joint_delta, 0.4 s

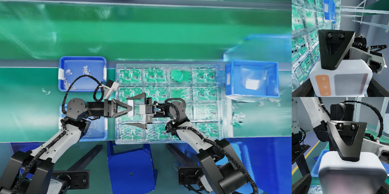R joints 28 115 45 70 -63 0, 304 19 156, -1 100 -1, 100 1 -2, 94. L joints -21 111 43 64 69 -90, 312 20 169, -1 -100 -2, 6 -2 100, 77. Camera 295 -2 816, 10 -7 -99, -1 -100 7

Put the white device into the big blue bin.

R500500500500504500496 L500500500500500500460
